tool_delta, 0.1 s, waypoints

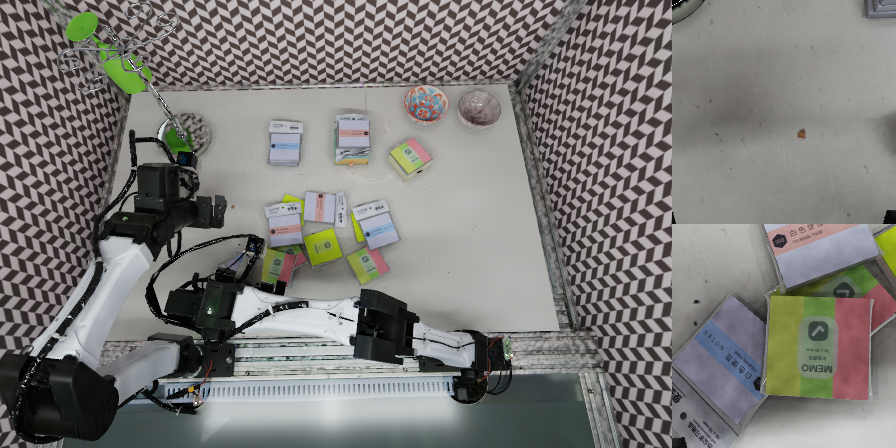R -173 791 152, 4 87 49, 98 7 -21, 94. L -297 754 318, 6 83 55, 99 0 -11, 94. Camera 891, 0 94 34, 100 0 0

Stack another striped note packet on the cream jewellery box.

R495512515492505499501 L500500500501500500501
